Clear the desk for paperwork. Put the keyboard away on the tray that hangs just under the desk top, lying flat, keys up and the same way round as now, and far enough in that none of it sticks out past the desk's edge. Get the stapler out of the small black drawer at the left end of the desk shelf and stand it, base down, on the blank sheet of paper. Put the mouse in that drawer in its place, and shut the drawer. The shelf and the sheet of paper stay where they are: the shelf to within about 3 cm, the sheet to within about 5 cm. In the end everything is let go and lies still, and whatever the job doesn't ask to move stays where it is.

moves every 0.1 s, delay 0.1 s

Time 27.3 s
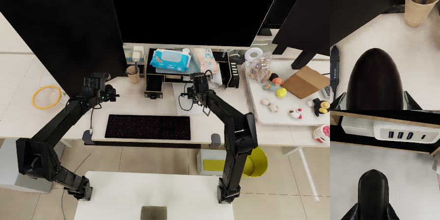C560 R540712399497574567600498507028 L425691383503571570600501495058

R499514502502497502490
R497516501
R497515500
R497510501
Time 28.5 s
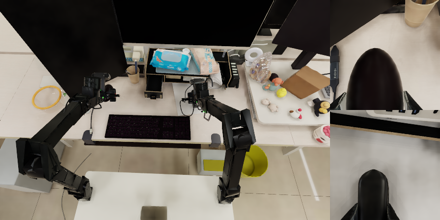C560 R541722399495573568600498509028 L425691383503571570600501495058

R498502499
R498502499
R498503499
R498502499
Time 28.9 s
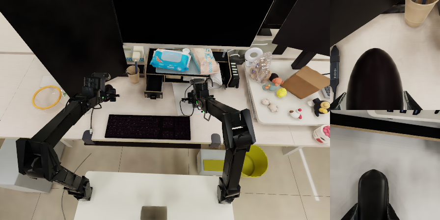C560 R540722399494573568600499509028 L425691383503571570600501495058

R499502499
R499502499
R499502499
R500502499
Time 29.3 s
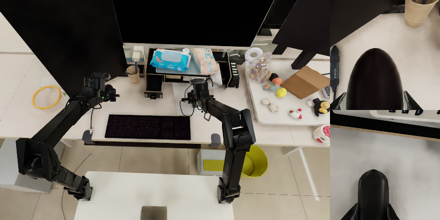C560 R540722399493573568599500510028 L425691383503571570600501495058

hold
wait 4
R500501499499500500524 L514499506
R500501499499500500524 L528499511498500500490
R500500499499501500517 L526500510
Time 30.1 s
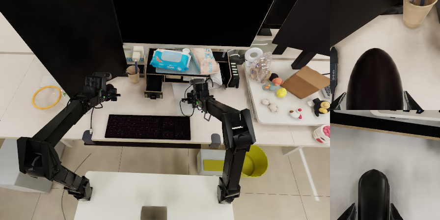C560 R540722399493573568599500511041 L429691384503571570600501494058

R501486496500501499517 L524502509
R501474492501501499515 L526501511497498501490
R500472494502501500508 L524501510
R499474486501500500522 L522501508
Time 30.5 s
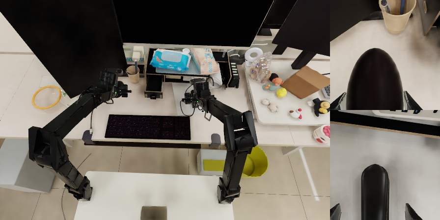C560 R540718397493574567599500511064 L441691388504572569600501493058

R500477475499501500521 L521501509498498500490
R499475471500501500511 L523501510497498500490
R497480469500501501505 L526502509497498500490
R496488465499501502500 L525502509497498501490
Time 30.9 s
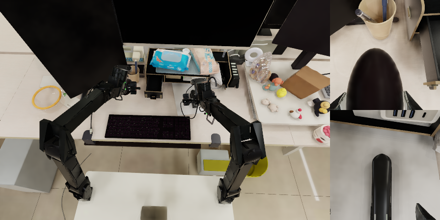C560 R539709388492574567599500511085 L450690392505574567600500493058

R496492463498501503500 L524502509497498501490
R495493464499501503500 L523502509498498501490
R494495464499501503500 L523502509498498501490
R493497463498501504500 L524502509497498501490
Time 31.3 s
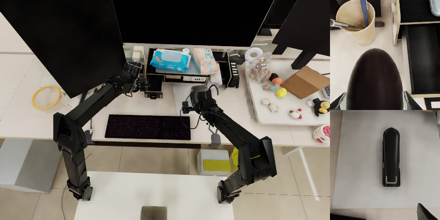C560 R536707373489575566599504512088 L461690396504575566600500493058

R496497477499501503500 L514502505498498501490
R497497477499501502500 L513503505498498501490
R495497470499501503500 L518501508
R493497463498501504500 L522501510498498501490
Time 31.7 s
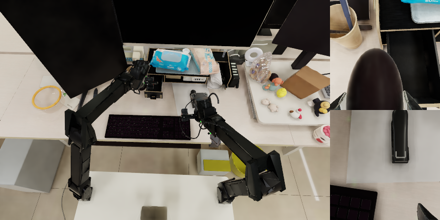C560 R534706362486575564599508512088 L470690399504576565600500494058

R497498477499502502500 L515503503497499502490
R498499477498502502500 L514504503497499502490
R497499470498501503500 L518502507498499502490
R495498465498501503500 L519502509498498501490
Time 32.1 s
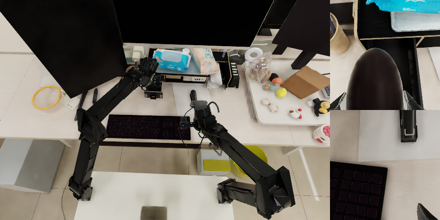C560 R531705351483576563598513512088 L478690402504577563600500493058

R497499476 L514504503497499502490
R498499481499502501500 L503505499497498502490
R499499482499502502500 L496503498498498502490
R499499482 L495502499
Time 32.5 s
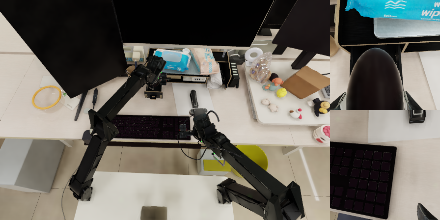C560 R529705341480576561598516512088 L484690403504579562600500493058

R500500486499501501500 L496501500
R500500489 L497501500
R500500491 L497500500
R500500492499502500500 L497501500
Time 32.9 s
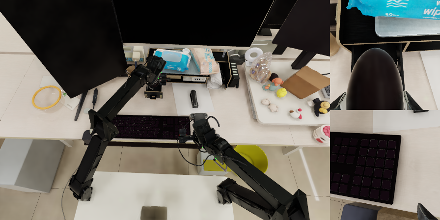C560 R528705336478577560598518512088 L484690403503579562600500494058

R501499493 L498501500
R501499493
R501499493500501500500
R501500495
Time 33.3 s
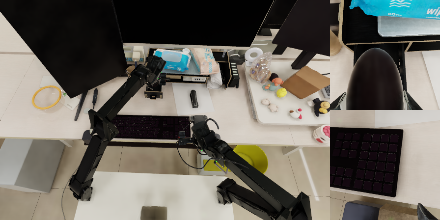C560 R527704333478577560598519512088 L483691403503579561600501494058

R502500498
hold
R502500501
hold
R502500501
hold
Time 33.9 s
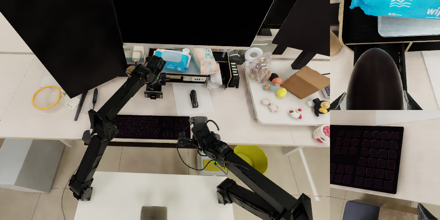C560 R527704332478577560598519511088 L483691403502579561600501494058

L501509504
L502518509
L502523509
L501524506
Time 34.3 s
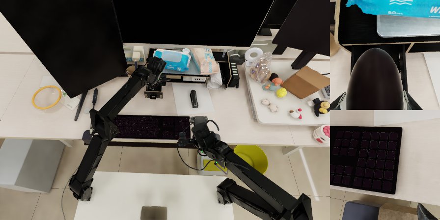C560 R528704332479577560598519511088 L483695405502579561600501495058

L502518506499501499490
L502510508
L503505506
L503508503499501499490
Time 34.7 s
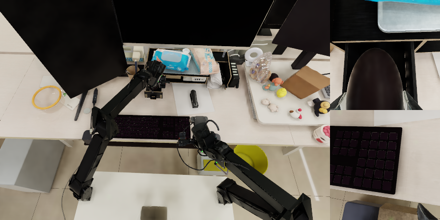C560 R528704332479577560598519511088 L482702407501580560600502496058

L503510501
L503510500
L504505500
L502504501
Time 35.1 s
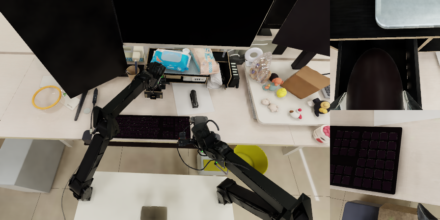C560 R528704332479577560598519511088 L483706408501581559600502496058

L502506501499501500490
L502507500
L501508499
L501508499
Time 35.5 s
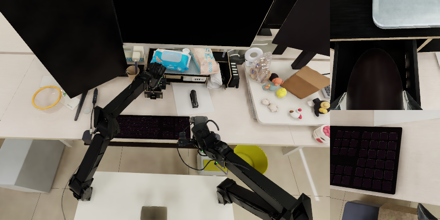C560 R528704332479577560598519511088 L483706408501580560600502496058

L501507498
L501508497497502500490
L501508496497502500490
L502507496497502500490
L502508496497502500490
L501507496497502500490
L501506496
L501503498498501500509
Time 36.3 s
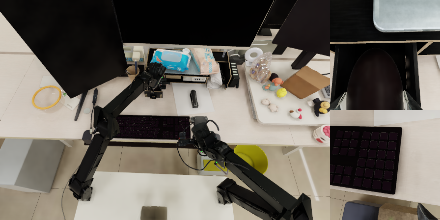C560 R528704332479577560598519511088 L483706409501579561600501496058

L500500499
L500499499498501500514
L500498499
L500494498
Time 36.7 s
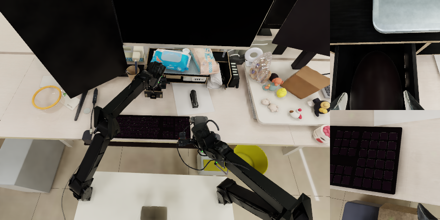C560 R528704332479577560598519511088 L483705409502580560600500496063

L499495495498501501495
L498485488503500501494
L498473482510500501500
L498469477515499500492
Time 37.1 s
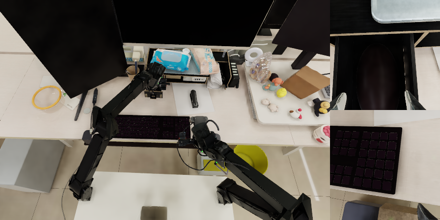C560 R528704332479577560598519511088 L483705405502581558600502494062

L500472477516499499492
L502480479514499498495
L501485487510498498500
L500490492509498498492
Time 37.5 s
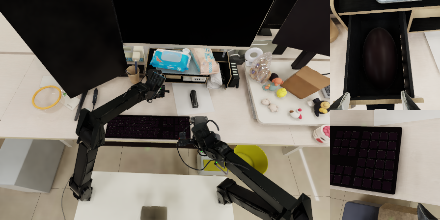C560 R528704332479577560598519511088 L482700394502573568600503493054

L499494493507498498492
L500496495506498498500
L501494496506498498500
L500493497506498498500
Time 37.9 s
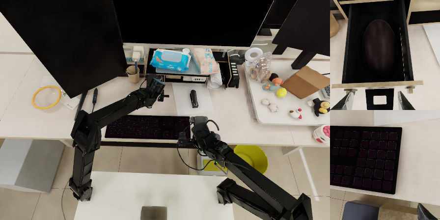C560 R528704332479577560598519511088 L482702390502570571600503493047

L500492498505498498500
L500493499505498498500
L500493498505498498500
L500493498505498499500
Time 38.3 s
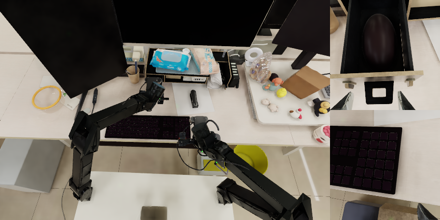C560 R528704332479577560598519511088 L482704387503569572600503494047

L501491501505499498500
L501489503504499498500
L500488503504498498500
L500489503503498499500
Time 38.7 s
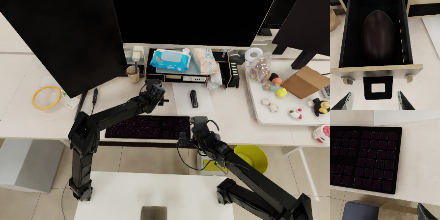C560 R528704332479577560598519511088 L482705386503568573600503494047

L500489503503498499500
L500489503503499499500
L500492502
L500494502
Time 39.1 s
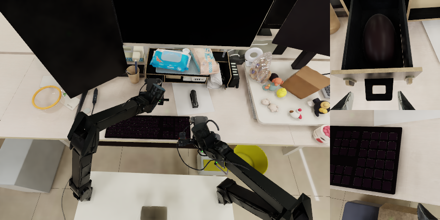C560 R528704332479577560598519511088 L482703387502567574600503494047

L500497502
L500498501
hold
hold
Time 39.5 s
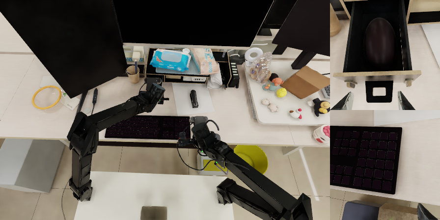C560 R528704332479577560598519511088 L482702387503566575600502495047

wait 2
L500508509
L500515517
L501515526
L501510530
L502505534
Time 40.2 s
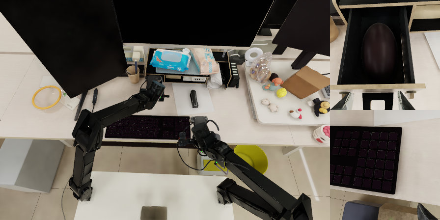C560 R528704332479577560598519511088 L482704394502565576600502495047

L501504536
L501505524
L500505521
L501505523
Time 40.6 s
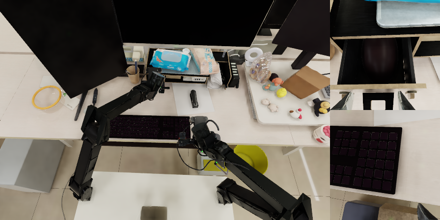C560 R528704332479577560598519511088 L483704406503565576600501495047

L501505523
L499506514
L499506510
L500506511
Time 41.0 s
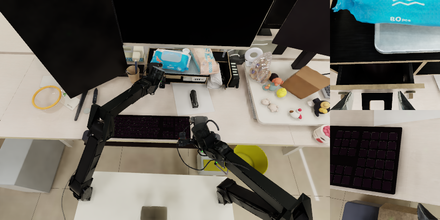C560 R528704332479577560598519511088 L484704414503565576600501495047

L500506512
L500506509
L500506506
L500506506
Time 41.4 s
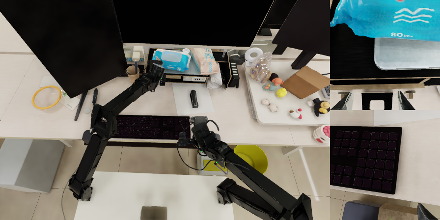C560 R528704332479577560598519511088 L484704418503565576600501495047

L500506507
L500506507
L500507506
L500507503
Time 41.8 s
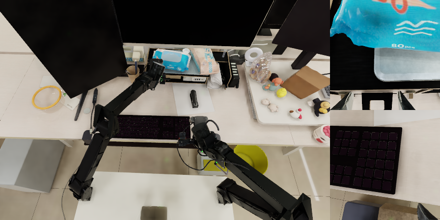C560 R528704332479577560598519511088 L484704420503566575600502495047

L499506503
L499505503
L499505503
L499505503
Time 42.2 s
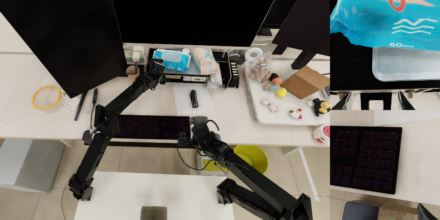C560 R528704332479577560598519511088 L484705420503566575600502494047

L499503503
L498502503
L498501503
L498501503
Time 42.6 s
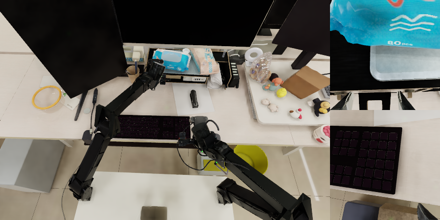C560 R528704332479577560598519511088 L485705420503567574600502494047

L496495489501499499505
L495489475501499499505
L496481468
L496479467502501498505
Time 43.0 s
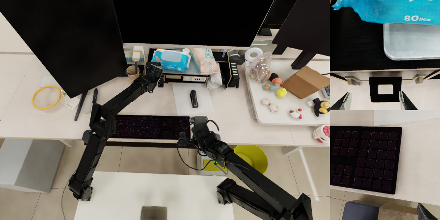C560 R528704332479577560598519511088 L481706415502568574600503495051

L491488465500502498505
L488495468498501498500
L486497470498502497535
L484499469498503497534
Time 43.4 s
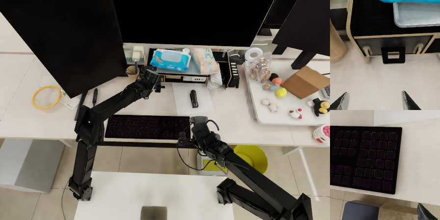C560 R528704332479577560598519511088 L476701403504567574600501494062

L482500469497503497521
L482500469497503497500
L482501468497503497500
L483501469497503497500
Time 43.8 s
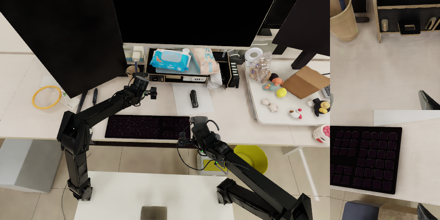C560 R528704332479577560598519511088 L467701392507569572600498493089

L483502468497504497500
L482503467497504497500
L483503469497504498500
L483503469497504498500
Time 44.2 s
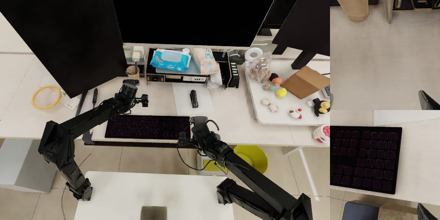C560 R528704332479577560598519511088 L458702380511571570599494491089

L482503467497504498500
L482504468497504498500
L482504468496504498500
L482505467496504498500
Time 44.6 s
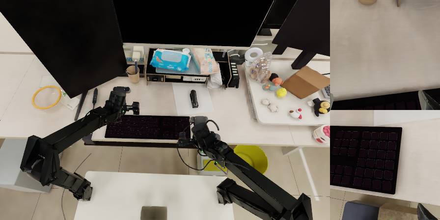C560 R528704332479577560598519511088 L449702370514572568599491489089

L482506466496505498500
L482507466495505498500
L481508465495504498500
L482508465495504498500
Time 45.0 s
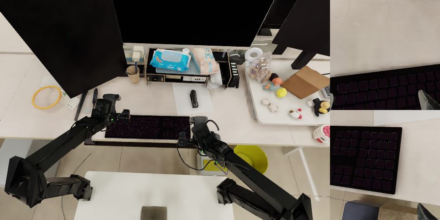C560 R528704332479577560598519511088 L440702359518573566598487487089

L482508465494505498500
L483508465494505498500
L485509467494505498500
L492509476495504499500
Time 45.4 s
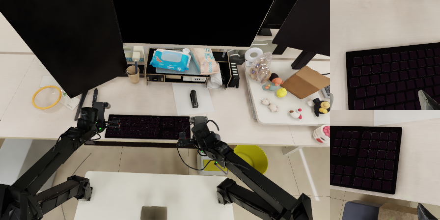C560 R528704332479577560598519511088 L431702348521574564598484485089

L494508479496504499500
L494507479496504499500
L494506480495504498500
L497507483495504498500
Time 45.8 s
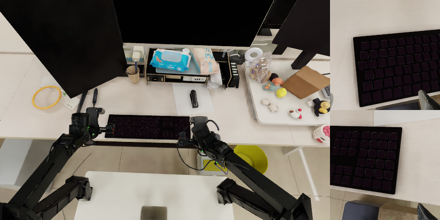C560 R528704332479577560598519511088 L426703342523575562597483484089

L499507484496504499500
L500506486496503499500
L500506487496503499500
L500506487496503498500
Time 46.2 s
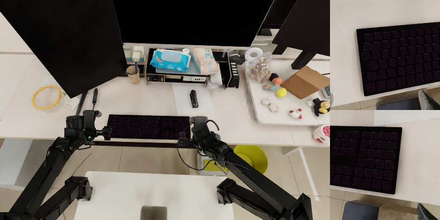C560 R528704332479577560598519511088 L424703339524576561597483483089

L500506487497503498500
L501506488497503498500
L503506491497503499500
L504506493496503499500
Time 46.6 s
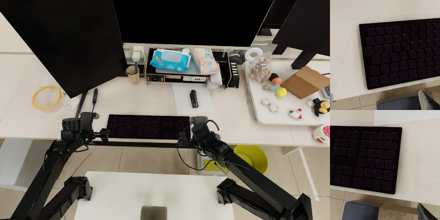C560 R528704332479577560598519511088 L422703337525576561597482483089

L505505494497503498500
L505504494497503498500
L505504495497502498500
L505504495497502499500
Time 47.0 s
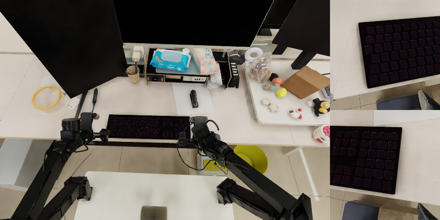C560 R528704332479577560598519511088 L422704336525576560597482482089

L504503496
L502502497
L501501499
hold
